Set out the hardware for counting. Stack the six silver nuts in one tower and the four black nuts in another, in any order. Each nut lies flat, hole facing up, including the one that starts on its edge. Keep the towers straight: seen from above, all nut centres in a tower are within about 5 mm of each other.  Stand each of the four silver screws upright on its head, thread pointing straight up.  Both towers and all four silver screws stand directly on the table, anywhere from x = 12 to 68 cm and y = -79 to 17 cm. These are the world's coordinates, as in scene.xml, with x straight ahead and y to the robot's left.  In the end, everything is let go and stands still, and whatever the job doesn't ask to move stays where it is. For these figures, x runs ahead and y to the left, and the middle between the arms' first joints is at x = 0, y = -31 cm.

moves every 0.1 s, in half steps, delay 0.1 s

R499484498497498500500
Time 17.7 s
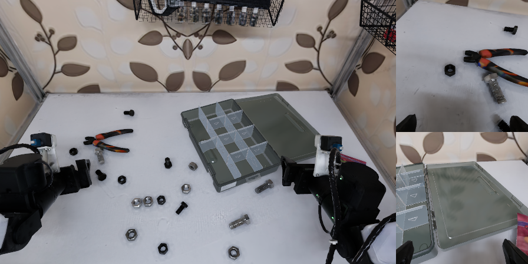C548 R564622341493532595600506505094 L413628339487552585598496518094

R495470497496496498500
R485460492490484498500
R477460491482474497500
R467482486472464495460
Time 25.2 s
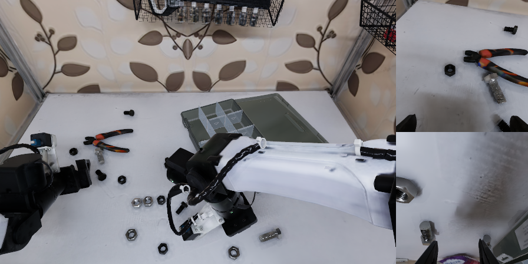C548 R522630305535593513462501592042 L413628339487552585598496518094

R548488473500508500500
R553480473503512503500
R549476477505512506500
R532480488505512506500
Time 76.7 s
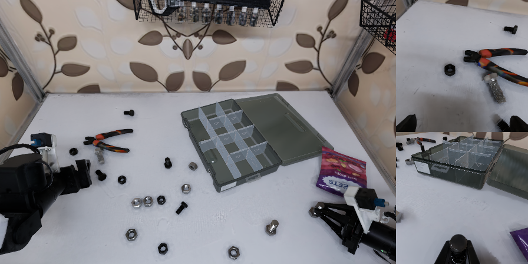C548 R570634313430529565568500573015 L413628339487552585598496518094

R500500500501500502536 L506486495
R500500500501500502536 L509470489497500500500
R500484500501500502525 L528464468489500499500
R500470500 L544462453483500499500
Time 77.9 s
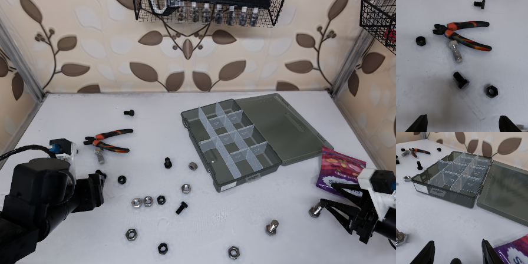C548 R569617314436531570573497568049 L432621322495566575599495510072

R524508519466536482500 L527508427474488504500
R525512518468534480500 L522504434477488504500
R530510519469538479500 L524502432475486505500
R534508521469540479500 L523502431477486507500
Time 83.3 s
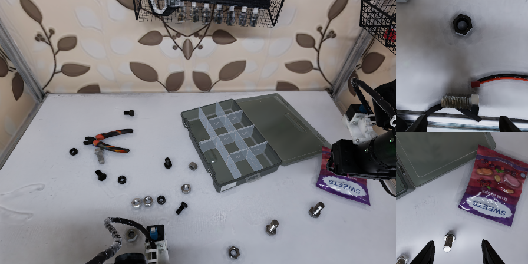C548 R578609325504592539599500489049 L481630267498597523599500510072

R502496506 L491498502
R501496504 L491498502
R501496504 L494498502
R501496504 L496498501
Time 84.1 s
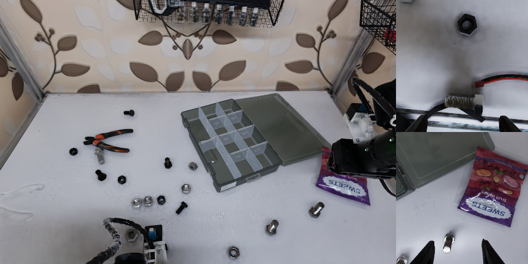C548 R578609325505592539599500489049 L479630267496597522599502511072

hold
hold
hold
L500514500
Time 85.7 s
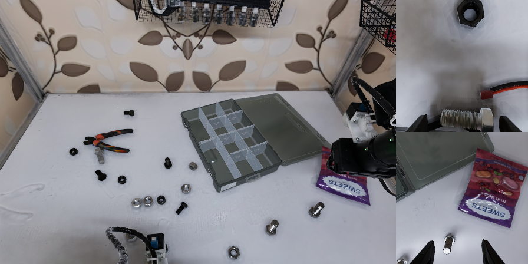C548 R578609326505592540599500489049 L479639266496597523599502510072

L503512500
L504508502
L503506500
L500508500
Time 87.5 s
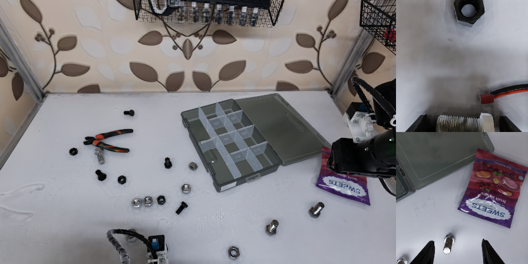C548 R578609326505592540599500489049 L480641266497597524600501510072

L498500501498500501466
L500500500498500501482
L497500500498500501488
L499500498498502501488
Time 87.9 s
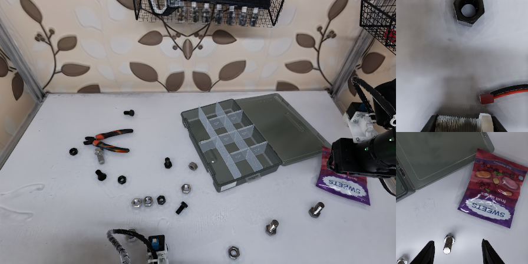C548 R578609326505592540599500489049 L480641266497597524600501510050

L497500500498500501488
L497482500
L497464500
L476444515498508501490
L459426529499514498490
L444432542499520496490
L426454549499526498490
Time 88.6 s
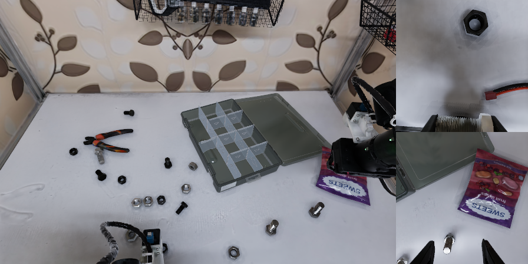C548 R578609326505592540599500489049 L476634269498597524600500508050

L426482536497526505490
L429492534497530505490
L438490535496534501490
L448490534497532497490
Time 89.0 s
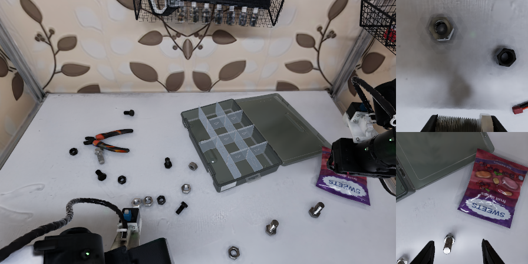C548 R578609326505592540599500489049 L464632276497597524600503500050

L450488537498534494490
L451490539498536494490
L457490536498534494490
L457490539499536493490
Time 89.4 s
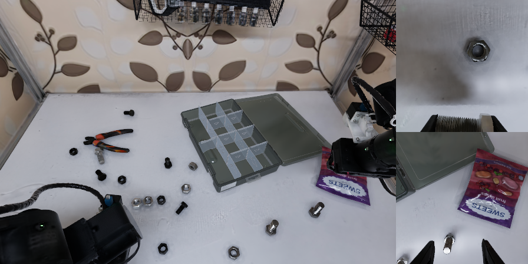C548 R578609326505592540599500489049 L452631283498597522600504491050

L456490540499540493490
L460490539501536492490
L461488544504538492490
L462488548505542490490
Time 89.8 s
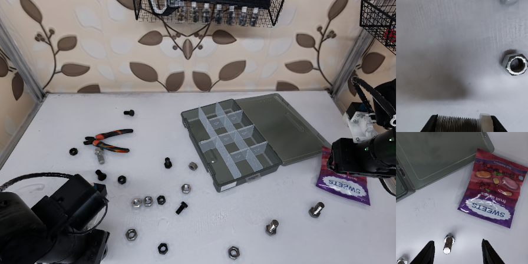C548 R578609326505592540599500489049 L441632289500598519598504482050

L466488547507538489490
L462486551507540489490
L462486554508542491490
L467486554508538491490
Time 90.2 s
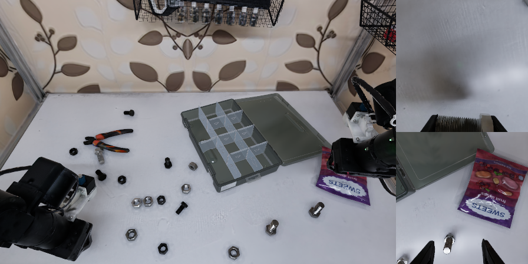C548 R578609326505592540599500489049 L431632294502599516596502471050

L465478567512540490490
L462472579517542489490
L464470578518536487490
L458472577518538490490
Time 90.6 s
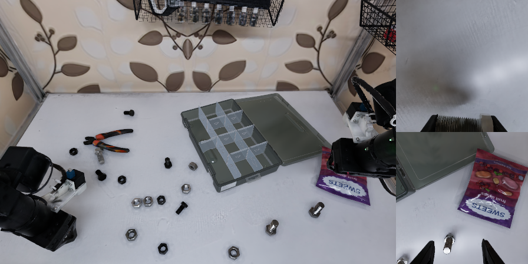C548 R578609326505592540599500489049 L421633299506599512592500461050

L457472576518540490490
L459474572518536490490
L453474574518536493490
L450474574518536493490
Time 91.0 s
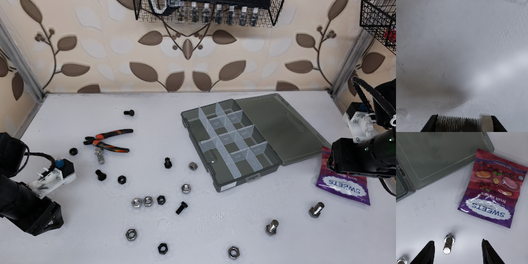C548 R578609326505592540599500489049 L412633306509599512587498450050

L454476570516532491490
L453480566516530491490
L460484561515530493490
L463484558515528493490
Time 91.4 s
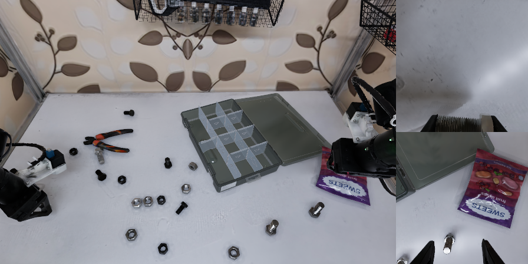C548 R578609326505592540599500489049 L403633314512599512580498441050

L478482548515522493490
L487486540515518493490
L491492536512514492490
L489496536512512492490
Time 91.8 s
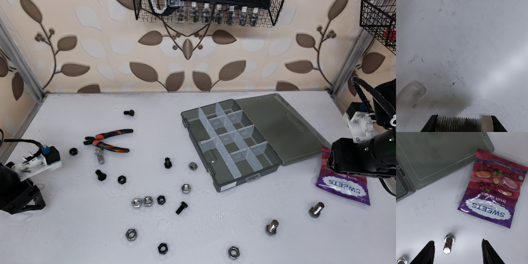C548 R578609326505592540599500489049 L398635318513598511575498434050

L488494539513510494490
L488490539515508493490
L494490539516506494490
L495492538518504493490
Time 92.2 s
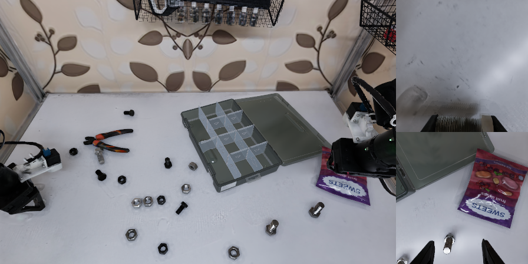C548 R578609326505592540599500489049 L396637319514599509573496431050

L499494535516504494490
L500494531515504493490
L502492527515504493490
L502488524515502493490
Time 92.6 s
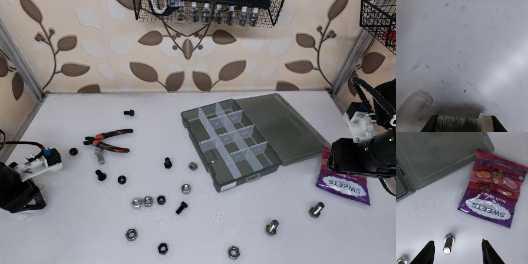C548 R578609326505592540599500489049 L395639321514598510572497431050

L502486524513502494490
L502486521512502492490
L504486520512502492490
L504486520512502492490
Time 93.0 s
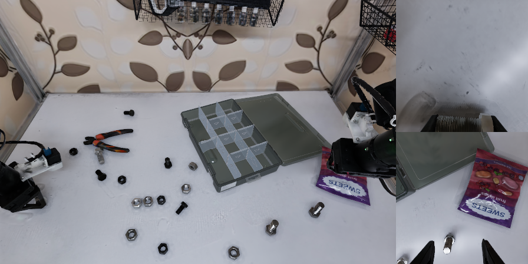C548 R578609326505592540599500489049 L395639321514598511572498431050

L504486520512502492490
L504486520512502492490
L504486520512502492490
L504488517510502494490
L503488516507502496490
L500490513506502498490
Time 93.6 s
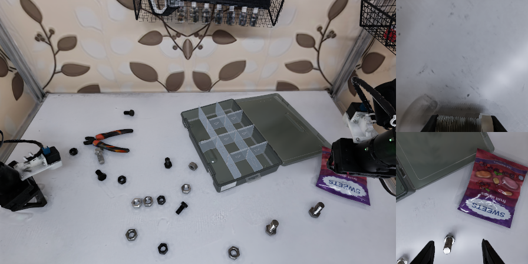C548 R578609326505592540599500489049 L396638322517598514572498430050

L499490511
L498490510
L498490510
L498490510
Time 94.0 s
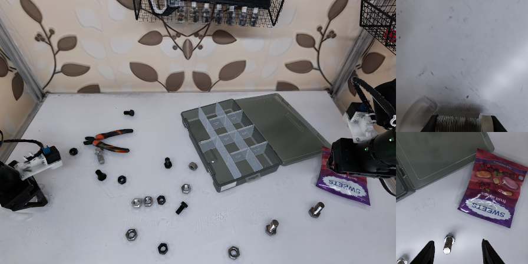C548 R578609326505592540599500489049 L396638323517597514571498430050

L498490510
L498490510
L496492508
L498494507
L500496503
hold
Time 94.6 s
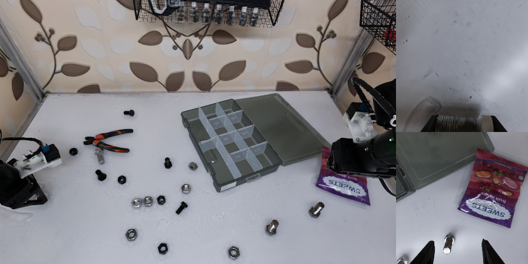C548 R578609326505592540599500489049 L396637324517597515571498430050

hold
L500504503
L500510503
L501516504
L503518503
L503522500
L505526496
L506524495
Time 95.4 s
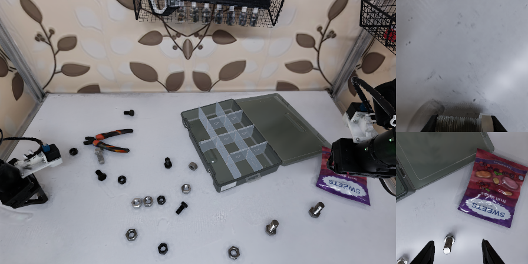C548 R578609326505592540599500489049 L395638325517597516571499430050

L506522492
L507518489
L508518488
L510518487
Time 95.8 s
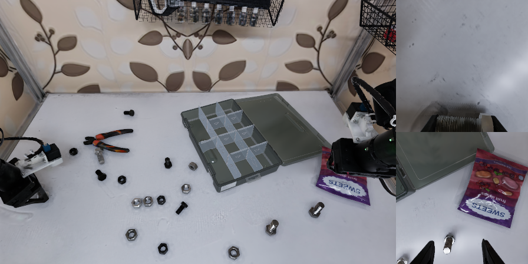C548 R578609326505592540599500489049 L395639326517597517571500430050

L510518487
L510518487
L508518485
L508518485
L508514488
L506512492
L506510492
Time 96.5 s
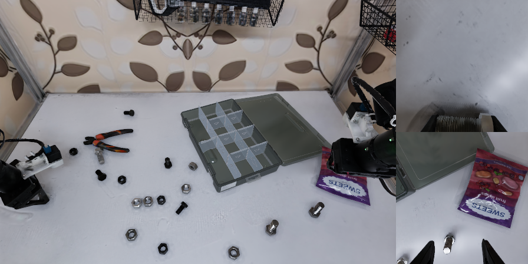C548 R578609326505592540599500489049 L395640325517597517571500430050

L505510490
L505510490
L505510490
L506510492
L506510492
L505510493
L503508495
L503508495
L502508493
L503508495
L505508493
L505508493
L502508493
L503506495
L503506495
L503506495497500500529
L503506495497500500529
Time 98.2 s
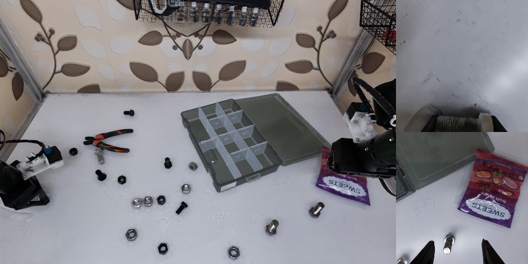C548 R578609326505592540599500489049 L396640325517597516571499430054

L503506495497500500520
L503506495
L502506493
L502506493
L502488493
L502468493
L500444497497490503500
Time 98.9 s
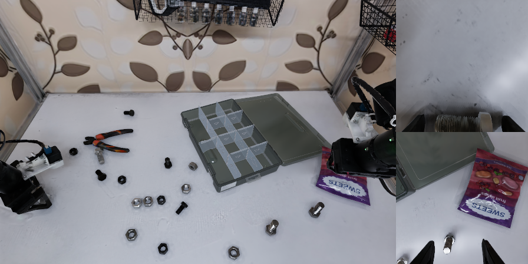C548 R578609326505592540599500489049 L396640324517597516571499430077

L498418501497480505500
L495422504493466511463
L495438497488456513463
L492466488480450514481
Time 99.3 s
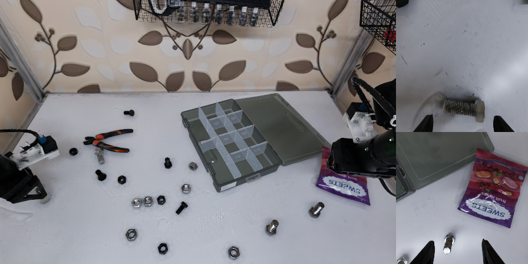C548 R578609326505592540599500489049 L396632326515597516577498436051

L490480485478446514500
L485480489477444517500
L485482492477442517500
L485488492476442515500
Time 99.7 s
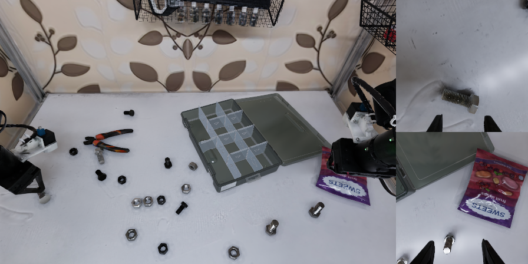C548 R578609326505592540599500489049 L396629325508599510590497456041

L485492489473442512500
L486492486472442510500
L487490488472442510500
L490490485474442509500
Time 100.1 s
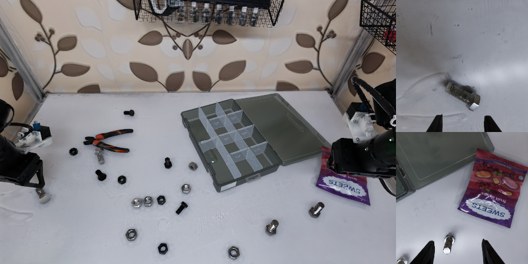C548 R578609326505592540599500489049 L395628325504600501598496481041

L491490484472442508500
L492490481471444506500
L492490481470444505500
L495490478471444503500
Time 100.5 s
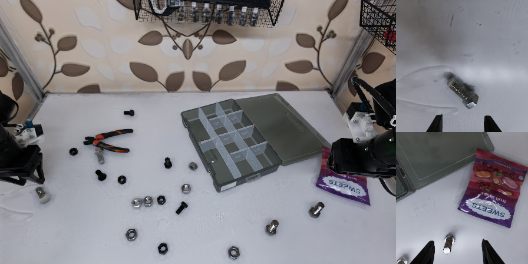C548 R578609326505592540599500489049 L395627326505600492600496508041

L495490475470444502500
L496488477470444499500
L498488479471444496500
L498488476471442493500
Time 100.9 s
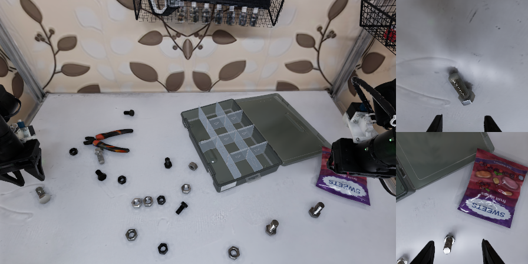C548 R578609326505592540599500489049 L395626326509598484595497532041

L498488473469444492500
L501492473471446491500
L502496475473448489500
L503506476474458491500
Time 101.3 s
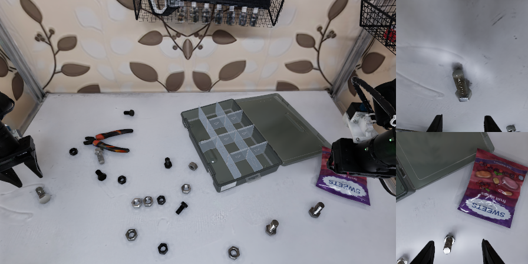C548 R578609326505592540599500489049 L395626326519596479583496556041

L502512480478468493500
L503514485482478494500
L503510485485484497500
L500510484489490499500
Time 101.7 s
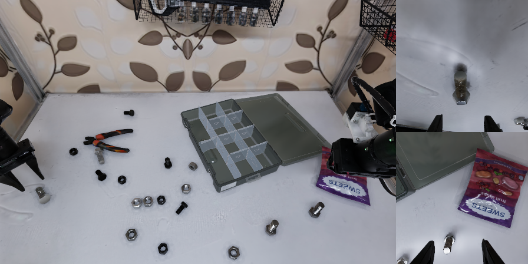C548 R578609326505592540599500489049 L395628325526594476573497568041

L498512486490492501500
L497516487490494501500
L497518484490496501500
L497516481487496500500
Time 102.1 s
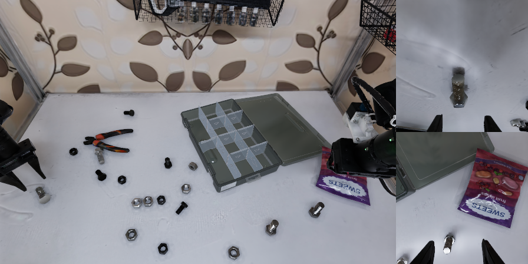C548 R578609326505592540599500489049 L395629326527594477572496570041

L498512479487496500500
L498508479487496500500
L497506481490498501500
L498506479490498501500
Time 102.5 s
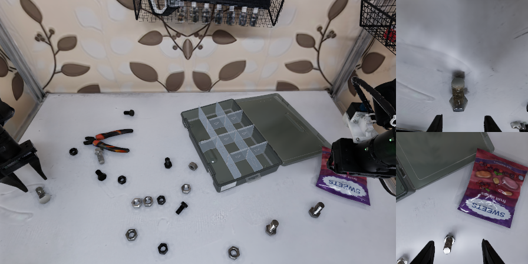C548 R578609326505592540599500489049 L395630326527593477571497570041

L498506479490498501500
L498506479487498500500
L498502479489498499500
L497502481490498501500
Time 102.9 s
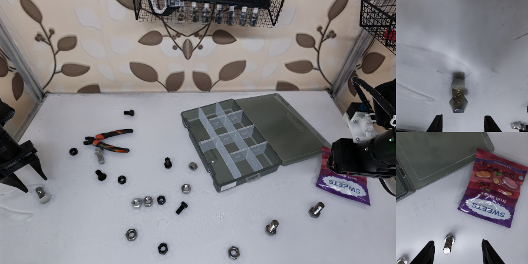C548 R578609326505592540599500489049 L395631326527593477571497570041

L497502481490498501500
L497502481490498501500
L497502481490498501500
L497502481490498501500
L497502481490498501500
L499502480490498501500
L499502483490500501500
L500500487493500501500
L499500490
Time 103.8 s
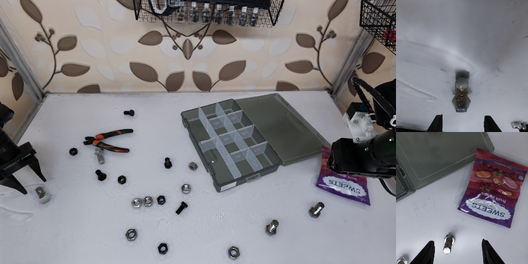C548 R578609326505592540599500489049 L395631325528593475570498571041

L499500493
L499498493
L499500493
L499498493
L499500493
L499500493
L499500493
L499512496496502501500
L497524497496504501500
L499522498
L497526500
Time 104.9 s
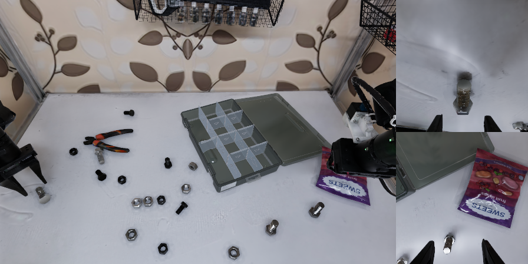C548 R578609326505592540599500489049 L395633324529592473570499571041

L497524505
L497524505504504502500
L498526507504504502500
L496524508504504502500
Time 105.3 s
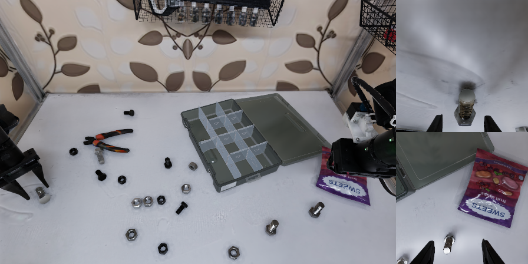C548 R578609326505592540599500489049 L395636324529591471570500571041

L496524508504504502500
L496524508504504502500
L498518507504504502500
L496512508504504502500
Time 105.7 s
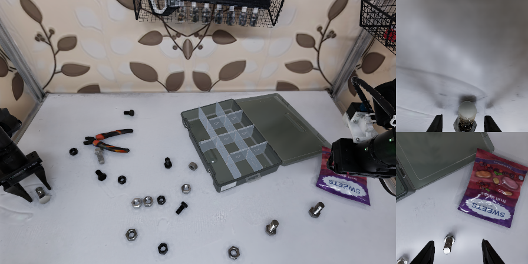C548 R578609326505592540599500489049 L395639324529591471570500571041

L496508508504504502500
L497506505503504503500
L497506505
L497506505
L497506505
